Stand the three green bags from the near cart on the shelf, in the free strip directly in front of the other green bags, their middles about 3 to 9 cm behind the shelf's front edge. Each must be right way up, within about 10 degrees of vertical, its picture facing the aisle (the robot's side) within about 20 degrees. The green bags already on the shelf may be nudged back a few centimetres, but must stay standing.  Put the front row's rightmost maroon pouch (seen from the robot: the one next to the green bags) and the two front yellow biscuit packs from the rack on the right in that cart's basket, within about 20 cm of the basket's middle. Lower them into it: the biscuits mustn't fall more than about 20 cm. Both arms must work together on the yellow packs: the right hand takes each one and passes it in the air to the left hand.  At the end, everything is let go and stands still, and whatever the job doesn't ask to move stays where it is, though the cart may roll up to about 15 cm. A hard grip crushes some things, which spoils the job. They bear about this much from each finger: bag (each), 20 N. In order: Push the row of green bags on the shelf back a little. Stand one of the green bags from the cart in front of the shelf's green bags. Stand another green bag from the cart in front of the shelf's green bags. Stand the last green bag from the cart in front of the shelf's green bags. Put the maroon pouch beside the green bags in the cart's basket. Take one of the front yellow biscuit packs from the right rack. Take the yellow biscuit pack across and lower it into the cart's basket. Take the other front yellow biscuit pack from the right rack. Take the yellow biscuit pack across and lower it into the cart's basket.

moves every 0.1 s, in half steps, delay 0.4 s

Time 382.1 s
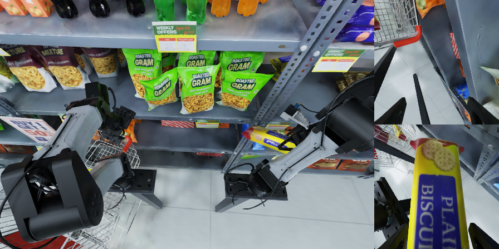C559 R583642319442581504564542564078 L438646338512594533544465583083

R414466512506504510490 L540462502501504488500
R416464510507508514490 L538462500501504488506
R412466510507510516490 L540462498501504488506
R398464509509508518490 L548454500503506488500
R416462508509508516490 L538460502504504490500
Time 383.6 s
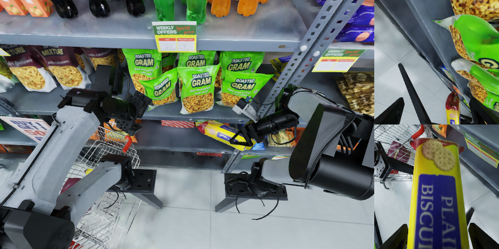C559 R537637321432573501557552564078 L461624337534584542549447569088

R401440516510502540490 L514456461506502490500
R419440516512502538490 L513462469506502492500
R419440522514504537490 L506466466504500492506
R411440526514502537490 L502470460504500494505
R401440524518498537490 L498464452508502492500
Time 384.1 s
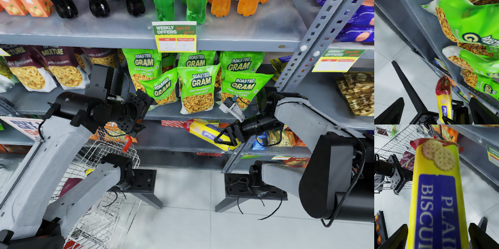C559 R522634320425566500552559561078 L466615332541579546549439562088

R417436526518498535490 L496468462506500494500
R427432529522502535490 L495482480
R433430529524502535490 L498492492
R435432521525500533490 L498496500
R443432523525500531490 L498492502
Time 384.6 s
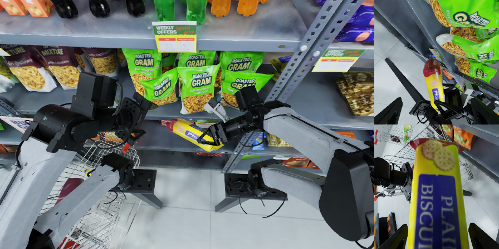C559 R508633319419558497546568557078 L468608324548573549547432556093

R451432526529500529490 L498492502
R457434528531500527490 L500492502
R461438526531500525490 L500492504
R465442524531500523490 L500496504
R465442524531500523490
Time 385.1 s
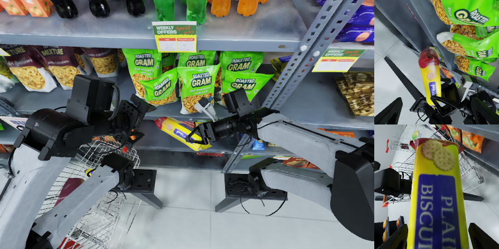C559 R498631319414551496542574553078 L468607322548573549546432557093

R465442524533498523490
R471440523533498523490
R477440523535498520490
R481440523535498520490
R483442521535498518490
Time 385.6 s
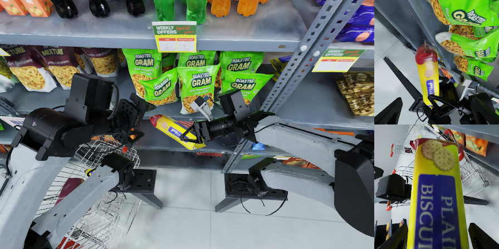C559 R494630319412548497540576551078 L468606322548573549546432557093

R483442521535496518490
R483442519535496518490
R485444519533496519490
R487452517529496517490
R491466514521498511490
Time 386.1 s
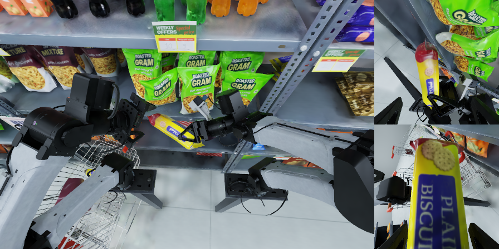C559 R492630320412547498540576551078 L468606322548573549546432557093

R492480510512498507490
R494486506506498504490
R496490504
R498494502
R498494502
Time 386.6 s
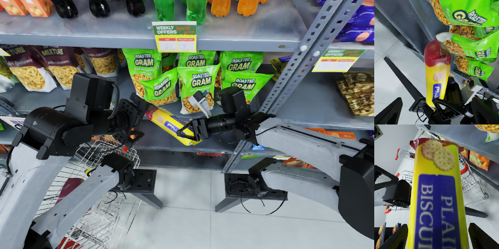C559 R491624322409541502534572560078 L468606322548573549546432557093

R498494502
R498494500
R498496500
hold
hold
hold
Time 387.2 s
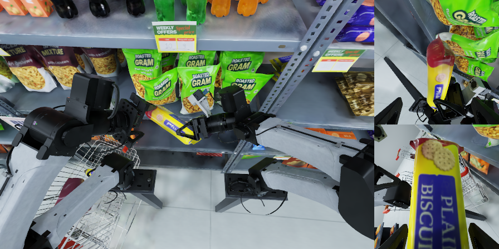C559 R490623322408540503533571562078 L468606322548573549546432557093

L497508514496512492500
L493516528489524482500
L496524534483540475500
L519524521484564467500
L546522508492566466500
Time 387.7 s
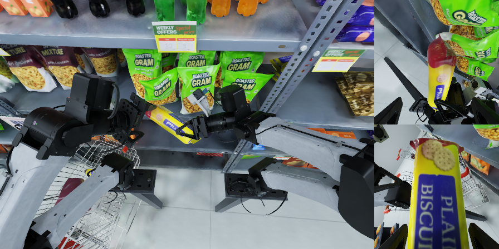C559 R490623323408540503533571563078 L467606322548573549546432557093

L554516506503552472500
L548506498509536480500
L542508496507520486500
L536516496501510488500
L536520496500506490500
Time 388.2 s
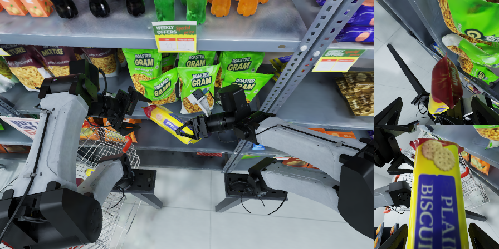C559 R490623323408540503533571563078 L462614332559574532545437564093

L530518499498500492500
L524512499498498492500
L520510499496498494500
L518514497496498494500
L518518495494498496500
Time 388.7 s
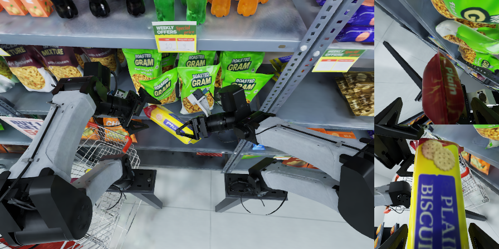C559 R490623323408540503533571562078 L469617334568569525551432553093

L516518495494496496500
L512514493494496498491
L506508494496496498491
L504508492496498498482
L504508490496498498482
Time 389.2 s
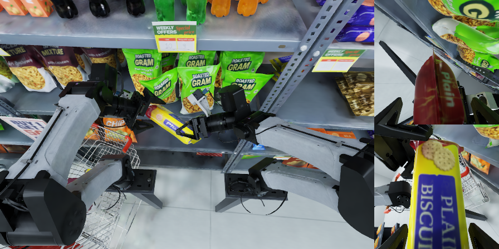C559 R490623323408540503533571562078 L473619335569568525549430552093

L503510488494500498482
L504508490496500498482
L502504492496500500482
L502502494498500500482
L502502496498500500482
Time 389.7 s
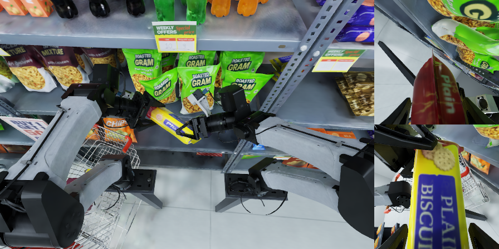C559 R490623322408540503533571562078 L473619335569567526549430552070

L502502496498502500491
L502502496498502500491
L502502496498502500491
L502502496
L502502496
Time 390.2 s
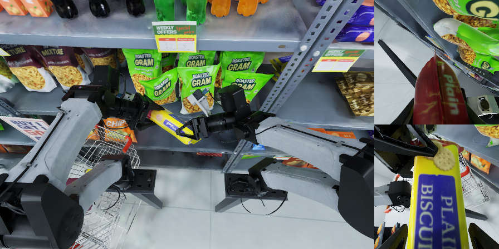C559 R490623322408540502533572562078 L473620335569568526548431554054

L502502496
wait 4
R500500502502502500518
R500498502502502500518
R502502502502502500513
R506516494494502496500 L500488508506498496490
R508522492492502494500 L501484512508498496490
R508524492492502494500 L501484512508498496490
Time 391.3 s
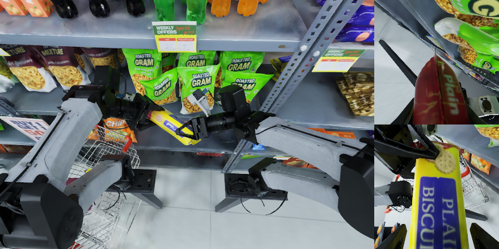C559 R490623322408540502532571562081 L474620334569568525549431554054

R508522492492502494500 L503484512508498496490
R508522492492502494500 L503486512506498496490
R522510495494500494500 L488480511506500496490
R536496500494500496500 L472474507
R550480506 L446480506504506502490
R556464507500498500500 L434492499502514506490
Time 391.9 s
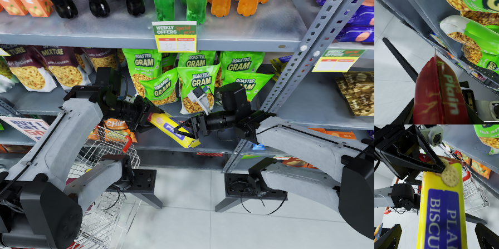C559 R489620323407537504531570565094 L473622333568570522550434556054

R548458502 L441504489500518506490
R548460496502498500500 L449524484500528510490
R550464494500502500500 L453536486501532514490
R554460496500506500500 L448546492501534520490
R540466494500504502500 L456538492501528518490
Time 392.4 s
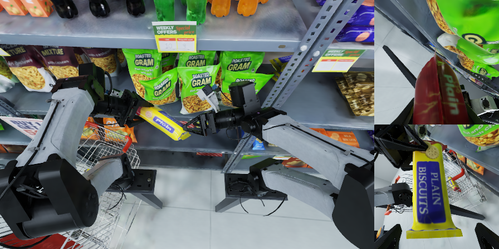C559 R498619326408540506535571561094 L462620338565570529549432555054

R538466496498508502500 L452540498501530520490
R542466498498512502500 L446542504501530520490
R550456504498518502500 L436552511501532522490
R538460504500514502500 L448544504499526520490
R518472495 L448544502499530520490
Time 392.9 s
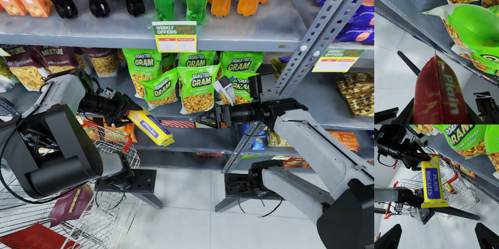C559 R508613328409540514540570559094 L452627340562575523561435545054

R503486488 L444544503499532518490
R500488490500496504500 L432552505497536518490
R498486494502496504500 L452540494495528514490
R498486496502496504500 L449536486493532516490
R498486498 L445536478491536516490
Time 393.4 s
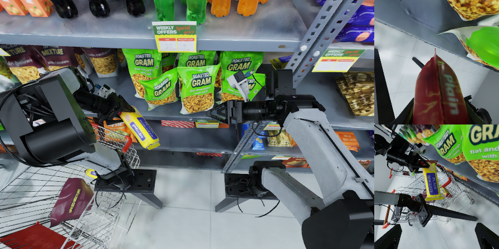C559 R516609330412541524547571553094 L441635345556580519574441532054

R498488498 L441538477489536517490
R500490500 L432538463485540517490
L430532451483544519490
L440524447481540517490
L443522432477542515490
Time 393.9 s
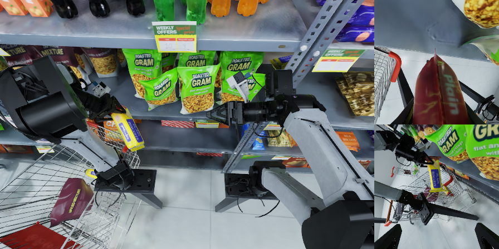C559 R515608328411540522546571554094 L430641350550585515583447518054

L446522418473544513490
L452520418470540509490
L454528410468542507490
L460536404466544506490
L466540401466544504490
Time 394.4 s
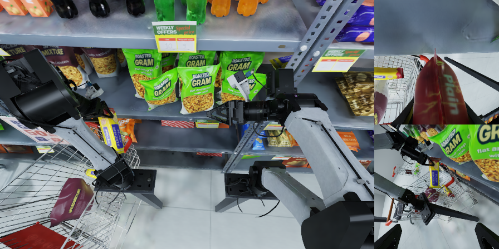C559 R515607328410539522544571555094 L413648349539592508592461499054

L471550399468544503490
L480560401470544501490
L487570396470542499490
L498558408470534497490
L504558408472534497490
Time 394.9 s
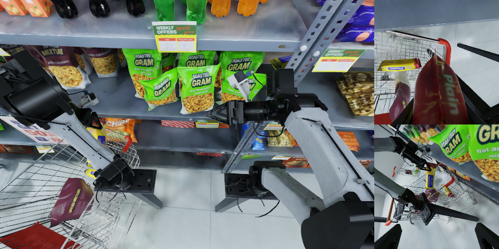C559 R515606328410539522544571555094 L401654340530595496594469483054

L506560408472534497490
L509570397470536495490
L514558405470530493490
L516554405470530495490
L516554403472532495490
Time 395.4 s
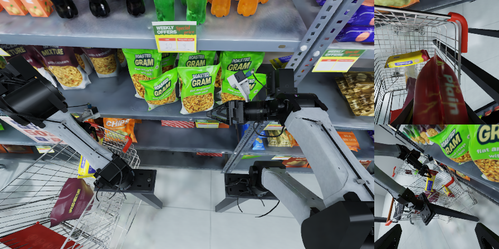C559 R515606328410539522544571555094 L395665331525596488591473468054

L519562393470534493490
L522550401468530491490
L522552405470530493490
L520556407470530495490
L522564401470530493490
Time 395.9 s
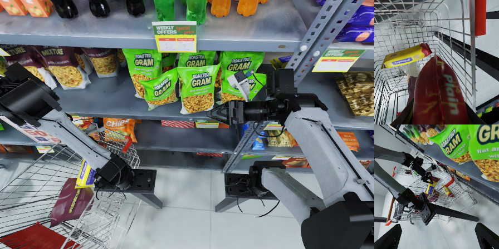C559 R515606328410539522544571555094 L394678321521596482586473457054

L524572401470526491490
L522574409472524493490
L521550425474520493490
L519552433476516495490
L519558435476514493490
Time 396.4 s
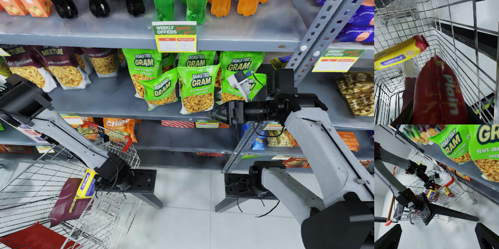C559 R515606328410539522544571555094 L395691311519595475580471448054

L521550437474512493490
L519556437476512493490
L513560441478512495490
L510548446478512495490
L513554443478512495490
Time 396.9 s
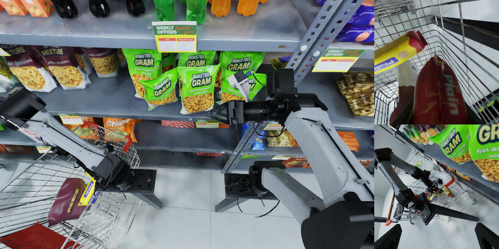C559 R515606328410539522544571555094 L395705305518595473578470445054

L517558439476512493490
L521548441476512493490
L527554437476510491490
L527552437476512491490
L527544441476512491490
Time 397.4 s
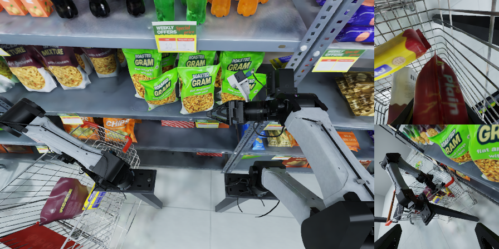C559 R515606328410539522544571555094 L393716303517595473578470445054

L529540443476512491490
L534548452482510491490
L536544460486510491490
L539546468490508490490
L539542476494506490490
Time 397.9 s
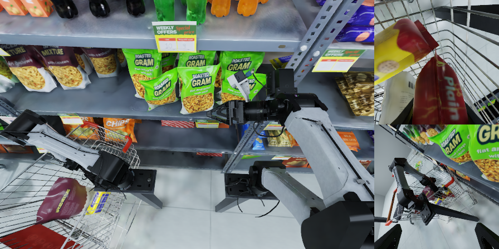C559 R515606328410539522544571555094 L391728298516594469578469446054

L537544482496504490490
L542540488499504488490
L546540492503502488490
L542534492503502488490
L538532492503504488490
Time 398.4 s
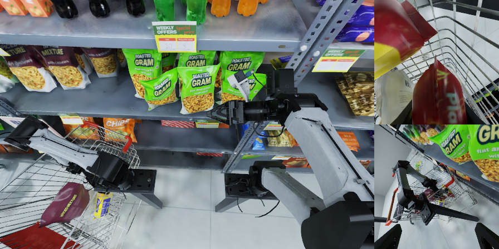C559 R515606328410539522544571555094 L390732293514591461577465447054

L536532490503504488490
L536530488502504490490
L536524488499504488490
L538518488499506488490
L540512488497506488490
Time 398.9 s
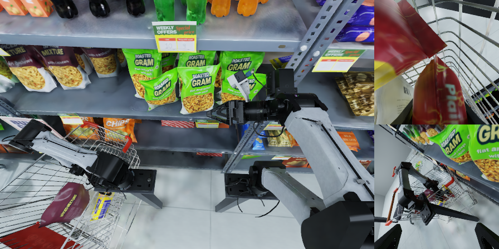C559 R515606328410539522544571555094 L391738292514591461577465447054

L541508486497506486490
L541508486497506486490
L541508486497506486490
L539506486497506486490
L536502488497504488490
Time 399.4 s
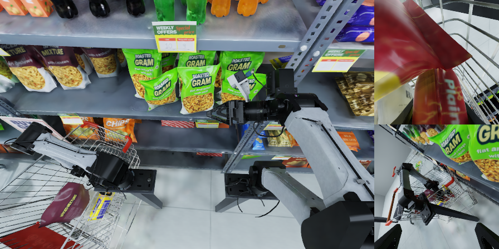C559 R515606328410539522544571555094 L390741292514592463578467447054

L528498491498502490490
L522494491496500492490
L522494491496500492490
L522494491496500492490
L520494491496500492490
